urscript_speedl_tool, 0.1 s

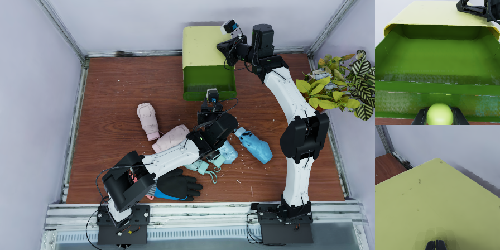R 112 687 580, -69 41 60, 65 -2 76, 0. L 70 737 376, -3 29 96, 100 0 4, 23. Camera 927, -2 93 35, 100 2 0

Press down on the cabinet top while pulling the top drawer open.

speedl(in_tool([0.000, 0.000, 0.000, -0.01, -0.02, -0.02]), a=5) # right
rq_move(255) # right
speedl(in_tool([-0.028, -0.006, -0.101, 0.00, 0.00, 0.00]), a=5) # left
rq_move(218) # left
